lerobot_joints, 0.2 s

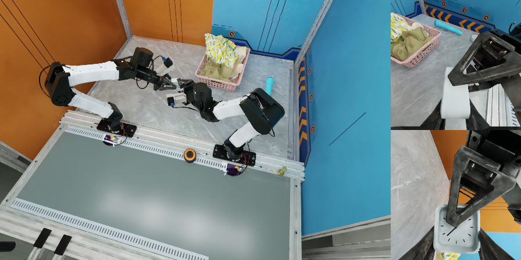R joints 62 71 22 43 10 -84, 202 15 185, 61 79 -11, 14 3 99, 57. L joints -39 60 41 -17 29 10, 195 42 184, 24 -82 -52, -92 -36 14, 27. Camera -461 -240 888, 52 14 -84, 26 -97 0
{"right_j1.pos": 61.8, "right_j2.pos": 71.2, "right_j3.pos": 21.6, "right_j4.pos": 43.3, "right_j5.pos": 9.6, "right_j6.pos": -84.0, "right_grip.pos": 62, "left_j1.pos": -39.0, "left_j2.pos": 60.2, "left_j3.pos": 40.8, "left_j4.pos": -17.0, "left_j5.pos": 29.2, "left_j6.pos": 10.3, "left_grip.pos": 29}

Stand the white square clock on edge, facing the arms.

{"right_j1.pos": 62.8, "right_j2.pos": 76.5, "right_j3.pos": 18.6, "right_j4.pos": 60.0, "right_j5.pos": 13.4, "right_j6.pos": -90.3, "right_grip.pos": 18, "left_j1.pos": -40.7, "left_j2.pos": 58.4, "left_j3.pos": 42.0, "left_j4.pos": -18.8, "left_j5.pos": 24.4, "left_j6.pos": 16.5, "left_grip.pos": 0}
